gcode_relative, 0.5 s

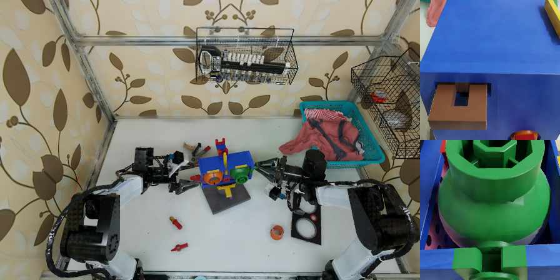R 353 -103 160, 32 94 -10, 16 5 99, 16. L 324 126 153, 18 -94 -28, -98 -20 3, 72. Camera -120 54 893, 63 2 -78, 1 -100 -2

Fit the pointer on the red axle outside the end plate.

T1 G91 G1 X0.0 Y0.0 Z0.0 A0.0 B0.0 C0.0 S13.3
T2 G91 G1 X-56.0 Y24.5 Z58.4 A20.1 B10.3 C2.4 S72.8
